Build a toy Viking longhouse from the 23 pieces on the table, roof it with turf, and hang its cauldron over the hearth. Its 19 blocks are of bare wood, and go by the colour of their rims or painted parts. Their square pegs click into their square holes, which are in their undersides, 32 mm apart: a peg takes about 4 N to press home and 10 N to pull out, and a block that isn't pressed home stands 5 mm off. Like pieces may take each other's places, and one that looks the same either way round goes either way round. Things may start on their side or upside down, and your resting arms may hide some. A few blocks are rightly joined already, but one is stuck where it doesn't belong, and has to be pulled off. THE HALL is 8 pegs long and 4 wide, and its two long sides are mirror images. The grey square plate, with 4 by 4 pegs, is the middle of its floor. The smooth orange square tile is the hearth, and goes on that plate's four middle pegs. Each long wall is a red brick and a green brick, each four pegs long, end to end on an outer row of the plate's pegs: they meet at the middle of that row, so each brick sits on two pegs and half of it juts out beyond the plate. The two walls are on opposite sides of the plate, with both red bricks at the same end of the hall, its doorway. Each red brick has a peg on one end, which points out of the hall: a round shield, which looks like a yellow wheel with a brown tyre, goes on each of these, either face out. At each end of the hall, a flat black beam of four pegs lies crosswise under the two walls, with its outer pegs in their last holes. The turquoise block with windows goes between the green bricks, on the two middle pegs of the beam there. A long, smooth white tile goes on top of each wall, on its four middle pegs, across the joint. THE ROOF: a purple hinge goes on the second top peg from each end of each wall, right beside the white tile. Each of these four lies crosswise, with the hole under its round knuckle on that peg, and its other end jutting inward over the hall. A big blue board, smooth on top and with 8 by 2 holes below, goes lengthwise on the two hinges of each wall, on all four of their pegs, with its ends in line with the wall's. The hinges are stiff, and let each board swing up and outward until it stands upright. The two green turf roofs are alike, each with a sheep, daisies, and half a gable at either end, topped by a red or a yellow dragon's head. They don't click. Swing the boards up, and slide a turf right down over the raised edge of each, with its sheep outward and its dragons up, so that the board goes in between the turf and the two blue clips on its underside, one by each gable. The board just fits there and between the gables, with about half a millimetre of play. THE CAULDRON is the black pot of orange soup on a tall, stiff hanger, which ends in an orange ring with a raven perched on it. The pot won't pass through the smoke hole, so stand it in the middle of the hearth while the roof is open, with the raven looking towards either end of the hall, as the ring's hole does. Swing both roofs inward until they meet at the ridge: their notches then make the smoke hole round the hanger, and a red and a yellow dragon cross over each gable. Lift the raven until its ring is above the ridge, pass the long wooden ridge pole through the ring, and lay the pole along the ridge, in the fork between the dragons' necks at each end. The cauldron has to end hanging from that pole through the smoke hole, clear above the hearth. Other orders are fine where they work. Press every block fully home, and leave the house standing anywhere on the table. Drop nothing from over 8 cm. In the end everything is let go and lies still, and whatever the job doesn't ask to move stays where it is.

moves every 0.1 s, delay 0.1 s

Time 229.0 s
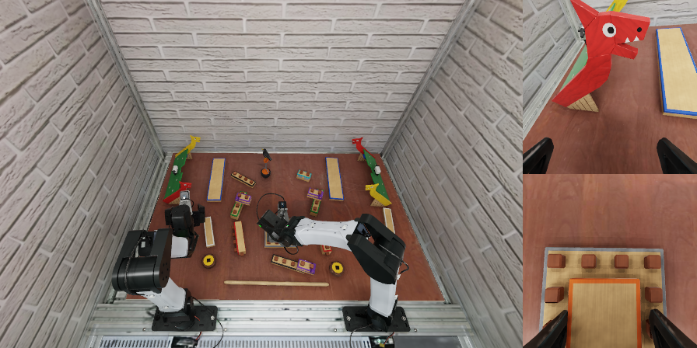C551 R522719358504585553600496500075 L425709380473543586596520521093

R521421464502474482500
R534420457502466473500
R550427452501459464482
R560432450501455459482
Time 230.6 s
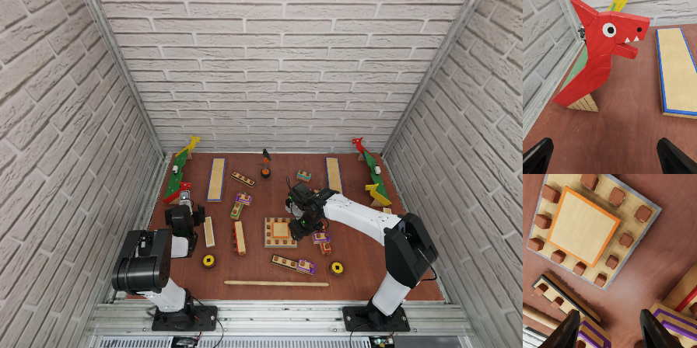C551 R535709351482598504587514548058 L425709380473543586596520521093

R432481583523486530500
R435477587528483526500
R441477588532482523500
R448476589534483521500
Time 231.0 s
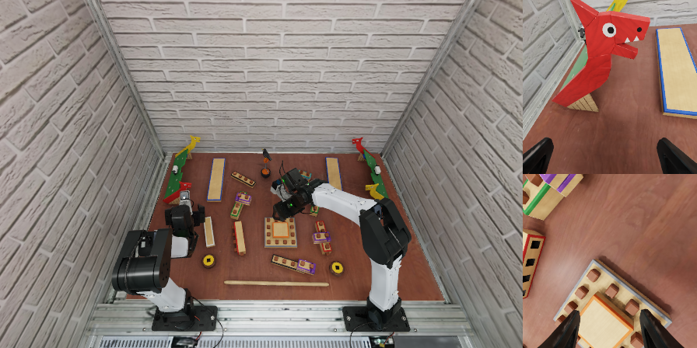C551 R517711374458589516577526558058 L425709380473543586596520521093

R454476587536483519500
R456474586538483518500
R460475578537484516500
R464476570536485514500
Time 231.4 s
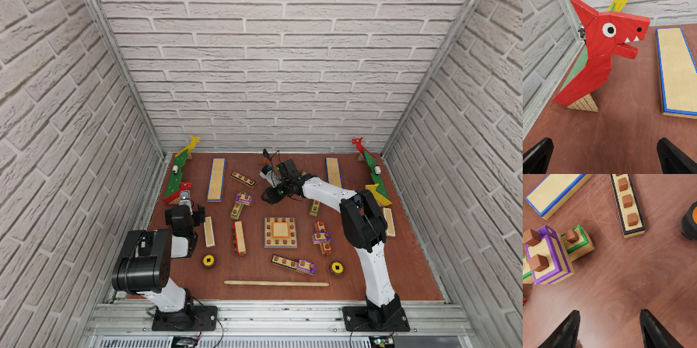C551 R505712399443575534566517573058 L425709380473543586596520521093

R470479553529488512500
R475482539523490510500
R480483524516492508500
R484483517512494506500
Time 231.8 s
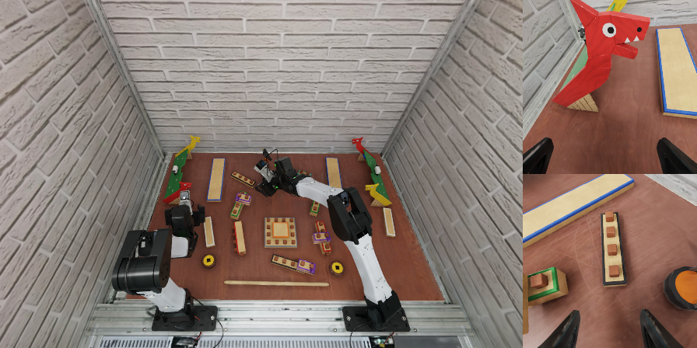C551 R499716413436563543559505581058 L425709380473543586596520521093

R487481513510495506500
R489480510508496505500
R490479509508496505500
R491479508507497505500
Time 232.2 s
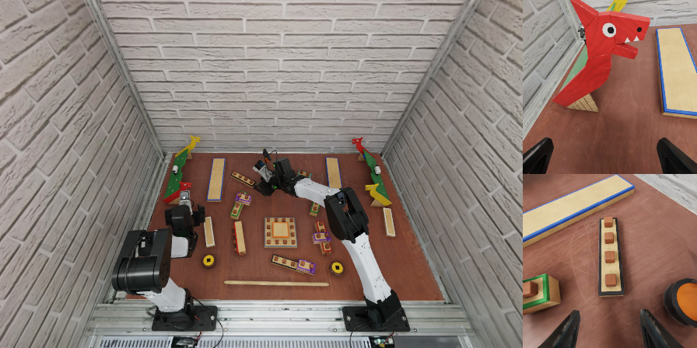C551 R497717415434561544557502582058 L425709380473543586596520521093

R492479508507497505500
R493480507506497505500
R493480507506497504500
R493481506506497504500
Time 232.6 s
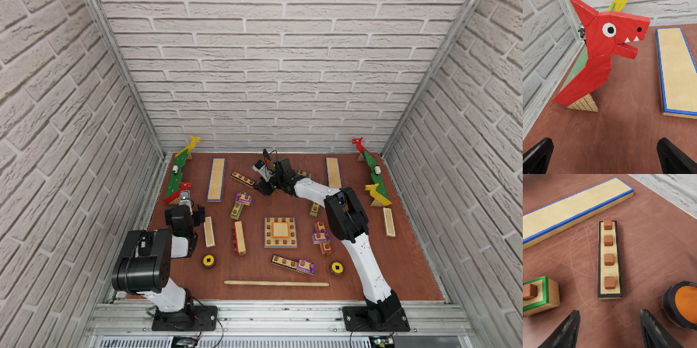C551 R497716416434560545557502582058 L425709380473543586596520521093

R493481506506497504500
R494481507505497504500
R494481507506497504500
R493481506506497504500
R493481506505497504500
R494481506505497504500
R494481506505497504500
R493482506505497504500
R493482506505497504500
R494482506505497504500
R494482506505497504500
R493482505505497504500
R493482505505497504500
R494482505505497504500
R494482506505497504500
R494482506505497504500
R494482505505497504500
R494482505505497504500
R493482505505497504500
R494482505505497504500
R494482506505497504500
R494482506505497504500
R494482505505497504500
R493482505505497504500
R494482505505497504500
R494482506505497504500
R494482506505497504500
R493482505505497504500
R493482505505497504500
R494482505505497504500
R494482506505497504500
R494482506505497504500
R494482505505497504500
R494482505505497504500
R494482505505497504500
R494482505505497504500
R494482505505497504500
R493483505505497504500
R494485505504498503500
R496489503503498502500
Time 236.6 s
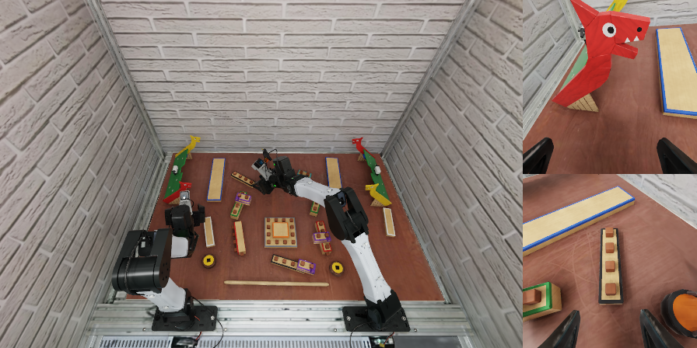C551 R495714417432558545556501583058 L425709380473543586596520521093

R498494501
R499497500
R499497500
R499497501
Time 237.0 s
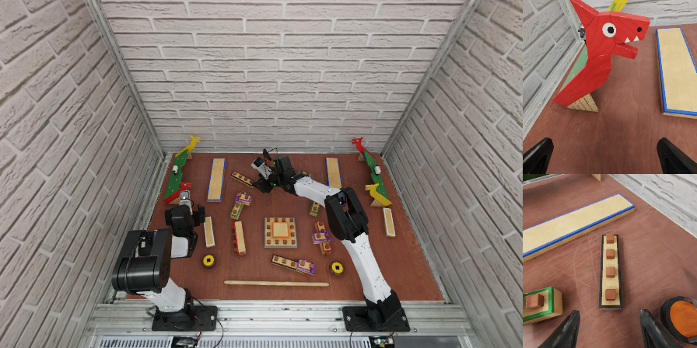C551 R495712417431556545555500584058 L425709380473543586596520521093

R500497501
R499497501
R499497501
R500497501
R500497501
R497502503
R495507504
R492514507
R492519507
R493519507500501501500
R495514505
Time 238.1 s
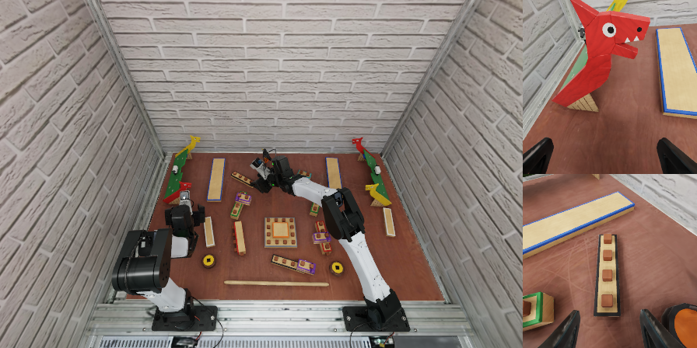C551 R493716419431556545555500584058 L425709380473543586596520521093

R495509504
R494504505
R493503505
R493505504
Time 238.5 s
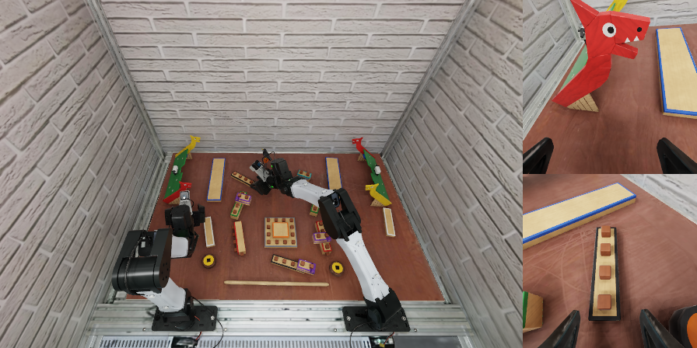C551 R493720420431556546555500584058 L425709380473543586596520521093

R494507502
R494508501
R494507501
R494504500
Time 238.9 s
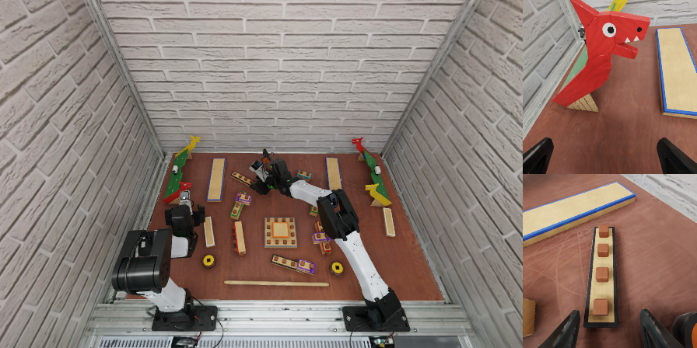C551 R492722422430555546555499584058 L425709380473543586596520521093

R495502500
R495501499
R495500499
R495501499
R495501499
R495501499
R496502499
R496502498
R496502498
R496502498
R496502498
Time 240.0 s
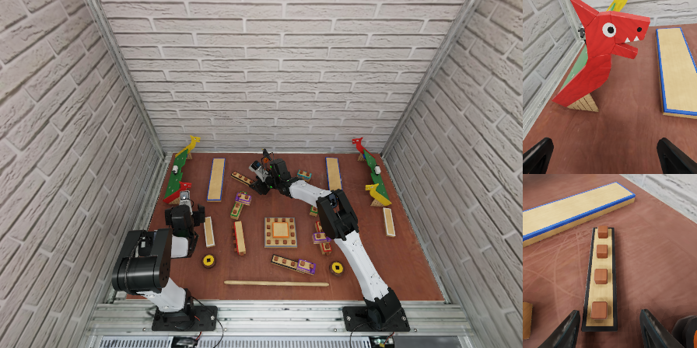C551 R492722422430555546555499584058 L425709380473543586596520521093

R496502498499501500460
R496502498499501500460
R496502498499501500461
R496502498499501500470
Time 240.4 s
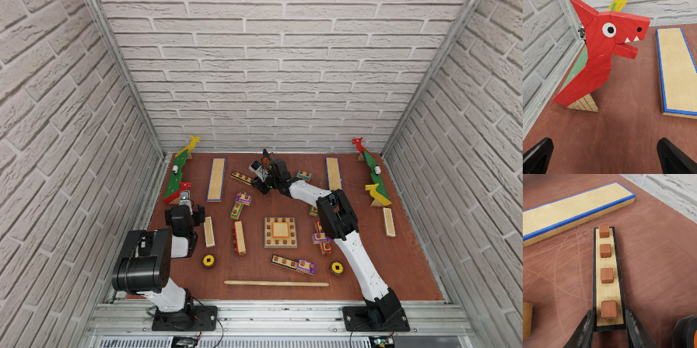C551 R492722422430555546555499584031 L425709380473543586596520521093

R496502498500501500470
R496502498500501500470
R497502499
R499502500
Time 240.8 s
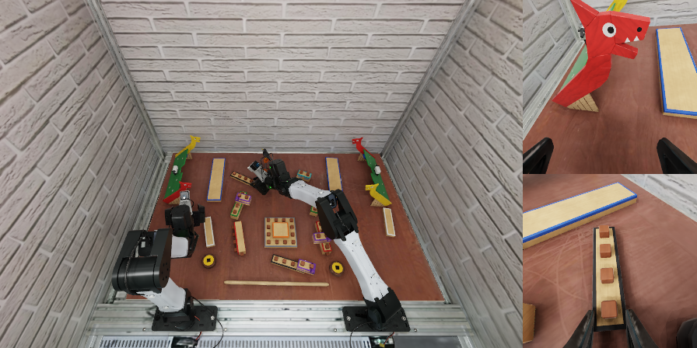C551 R491722421430555546555500584031 L425709380473543586596520521093

R501502501
R501502501
R501502501
R501502501
R501502501
R501502501
hold
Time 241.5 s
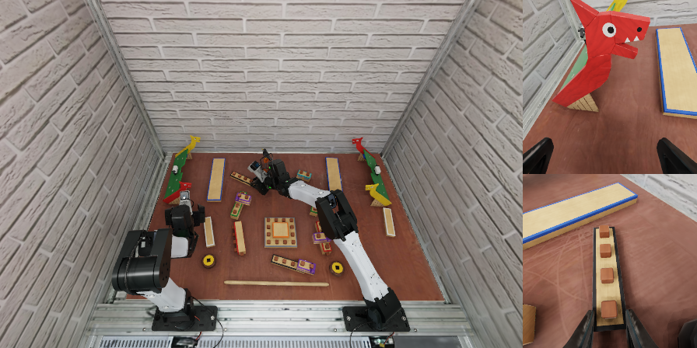C551 R490722422430555546555500584031 L425709380473543586596520521093

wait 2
R500502499
R500502499
R500502499
R500502499
R500502499
R500502499
R500502499
R500502499
R500502499
R500502499
R500502499
R500502499
R500502499
hold
R500502499499499499527
R500502499499499499527
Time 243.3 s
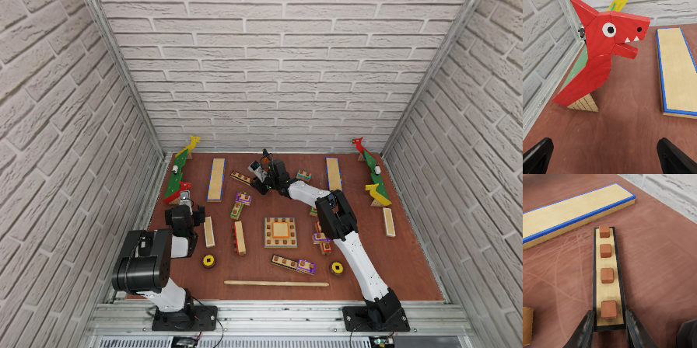C551 R490722422430554547556499583032 L425709380473543586596520521093

R499502500499499499524
R499499501500498500500
R497495502500496500500
R496495503500494500500
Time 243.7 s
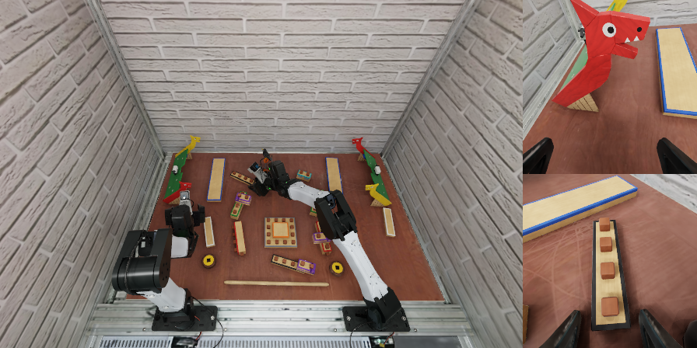C551 R491725422431555546555500583056 L425709380473543586596520521093

R496496503500494500500
R498496501500494500500
R501496500500495500500
R502496500500496500500
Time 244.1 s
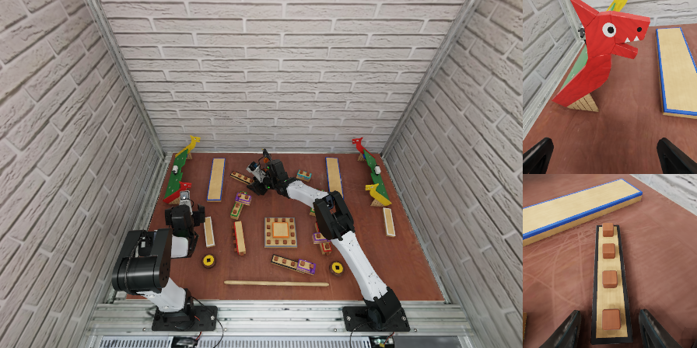C551 R489725423429555544552500585056 L425709380473543586596520521093

R503496500
R503496500
R503496501
R503496501
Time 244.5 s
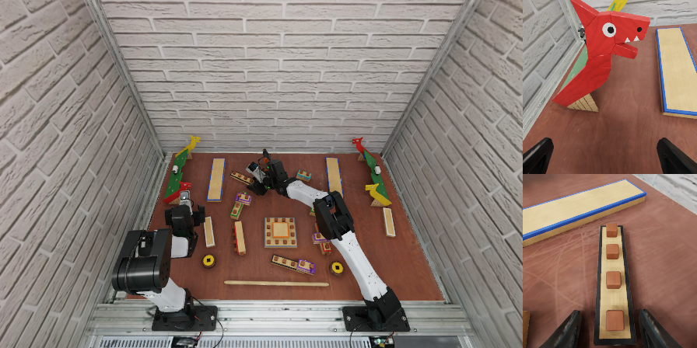C551 R488725422428555543551500586056 L425709380473543586596520521093

R503496501499499500460
R503496501499499500460
R504496502499499500461
R505496502500499499470
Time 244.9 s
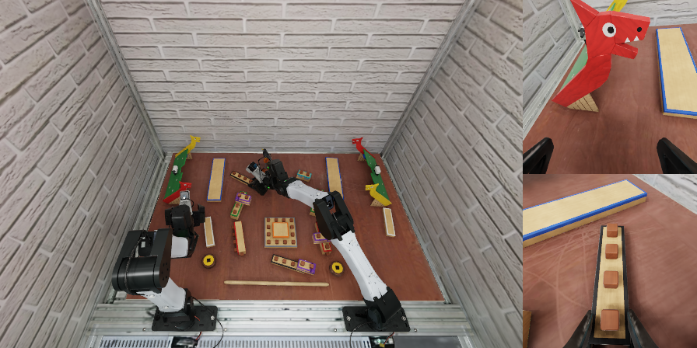C551 R488725422428555543551500586031 L425709380473543586596520521093

R504496502500499499470
R504497502500499499470
R504497502
R504496502
R505497502
R505497502
R505496502
R504497502
R505497502
R504496502
R504496502
R504496502
R505496502
R505496502
R503497502
R503497501
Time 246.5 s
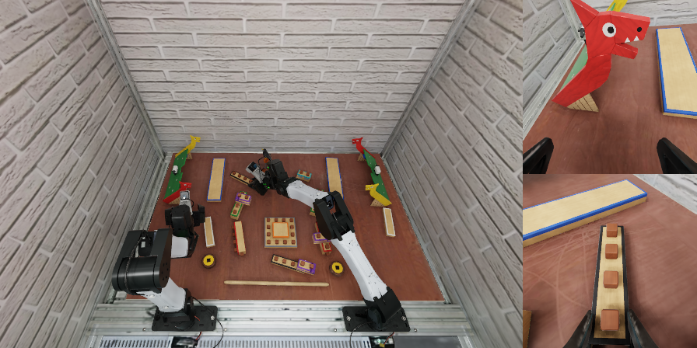C551 R488725422428555542550499586031 L425709380473543586596520521093

R503496501
R503497501
R502497501
R503497501
R503497501
R503497501
R502497501
R503497501
R503497501
R503497501
R503497501
R503493501
R502489501
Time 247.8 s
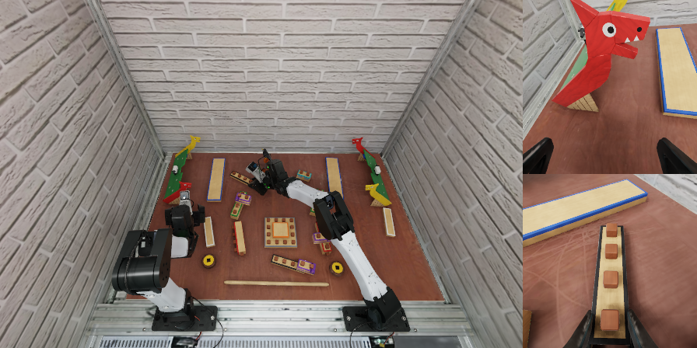C551 R488725422428555542550499587031 L425709380473543586596520521093

R501479500
R501469500
R500454498
R500439497502499500490
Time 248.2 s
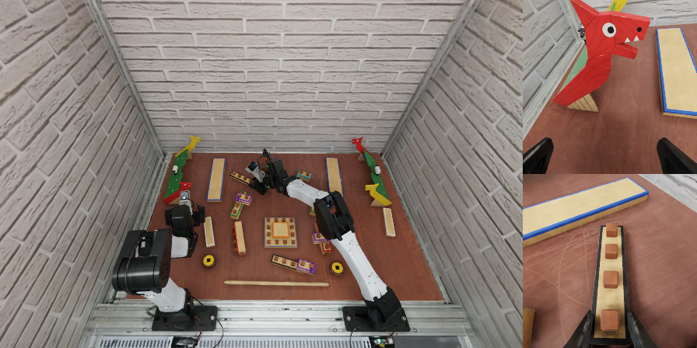C551 R488724422429557541550500587031 L425709380473543586596520521093

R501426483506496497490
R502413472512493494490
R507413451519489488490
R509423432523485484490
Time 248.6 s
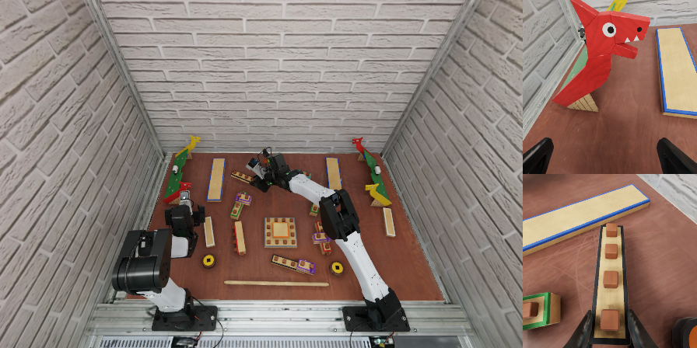C551 R491713416431561539547497588023 L425709380473543586596520521093

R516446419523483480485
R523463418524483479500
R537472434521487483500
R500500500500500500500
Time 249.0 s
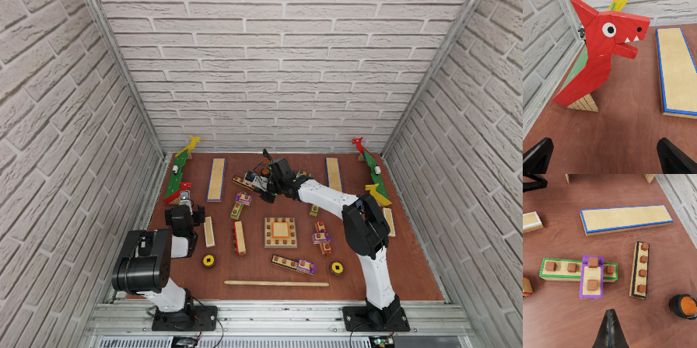C551 R496699389436568536526475593000 L425709380473543586596520521093

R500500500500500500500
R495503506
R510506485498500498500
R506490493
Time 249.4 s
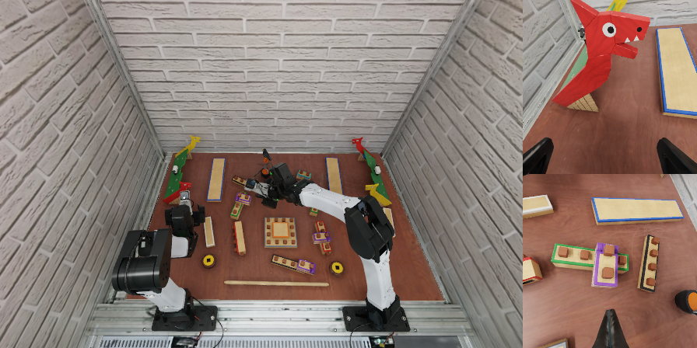C551 R497703387439571535523474594000 L425709380473543586596520521093

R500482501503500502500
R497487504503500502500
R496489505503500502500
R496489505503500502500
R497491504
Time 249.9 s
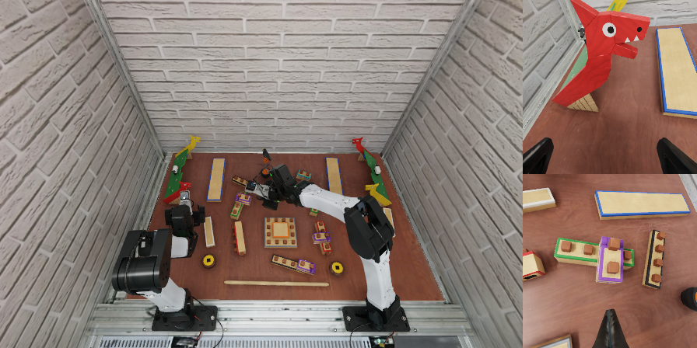C551 R497704386439571534523475594000 L425709380473543586596520521093

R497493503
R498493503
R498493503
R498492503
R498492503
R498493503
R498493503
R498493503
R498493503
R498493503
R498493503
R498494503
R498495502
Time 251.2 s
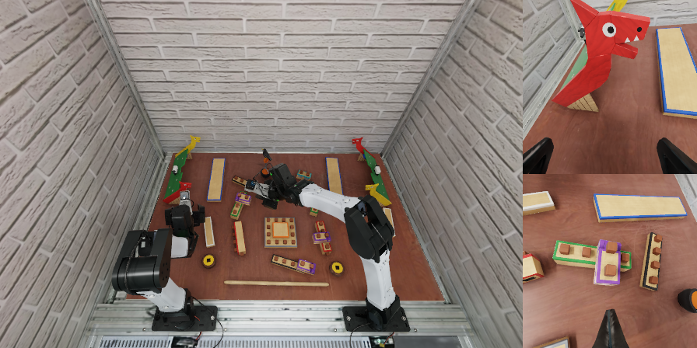C551 R496703387438571535523474594000 L425709380473543586596520521093

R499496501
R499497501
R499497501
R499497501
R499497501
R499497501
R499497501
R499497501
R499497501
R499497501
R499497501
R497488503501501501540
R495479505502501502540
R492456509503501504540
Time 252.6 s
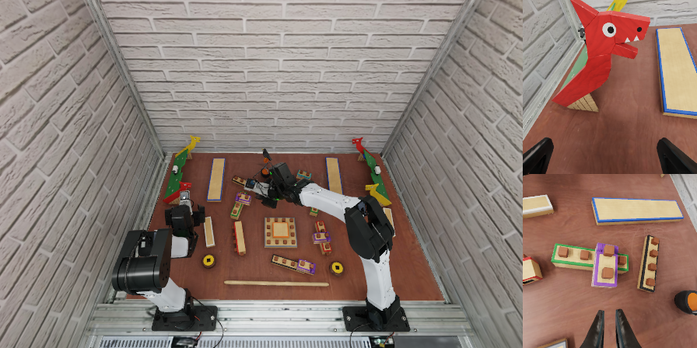C551 R496700388438569536523472593026 L425709380473543586596520521093

R490440509503502504519
R492424505503503505512
R494416500502503505500
R501423491500503504500
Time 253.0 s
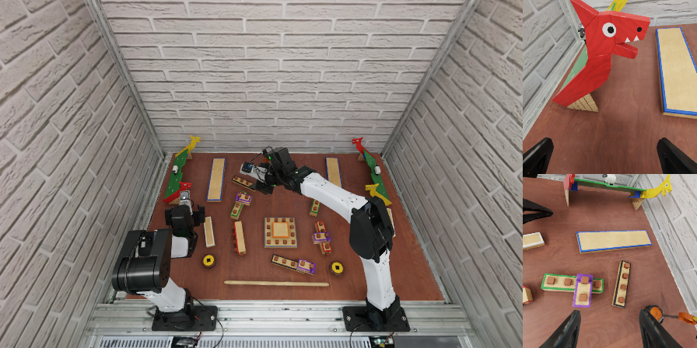C551 R491679394433561542526466590056 L425709380473543586596520521093

R506426485498503504500
R513462483492502504500
R517490483487501505500
R523533481480500506500
